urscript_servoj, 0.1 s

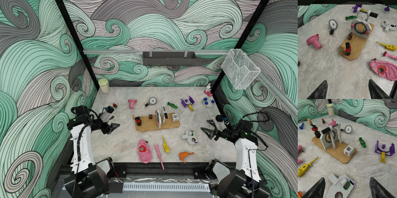R joints -35 54 38 -50 -66 -63, 230 -275 193, 66 66 -36, 71 -70 -1, 71. L joints 26 61 57 -69 51 67, 231 271 225, 51 -62 -60, -77 -64 2, 69. Camera -132 66 861, 65 1 -76, 1 -100 0
servoj([-0.6135, 0.9343, 0.6592, -0.8714, -1.1604, -1.0998]) # right
rq_move(66) # right
servoj([0.4561, 1.0663, 0.9918, -1.2001, 0.8974, 1.1751]) # left
rq_move(71) # left

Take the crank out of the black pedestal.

servoj([-0.6135, 0.9344, 0.6592, -0.8698, -1.1604, -1.0998]) # right
servoj([0.3159, 1.2086, 1.2045, -1.3634, 0.6509, 1.1903]) # left
rq_move(85) # left
